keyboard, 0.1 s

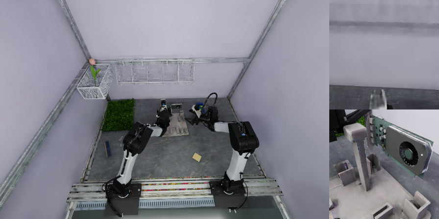R 184 775 582, -83 27 48, 50 0 87, 88. L -10 725 648, -8 0 100, 100 -3 8, 1. Camera 889, 0 77 63, 100 0 0

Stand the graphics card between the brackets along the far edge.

L> f3 s1 l1 x1
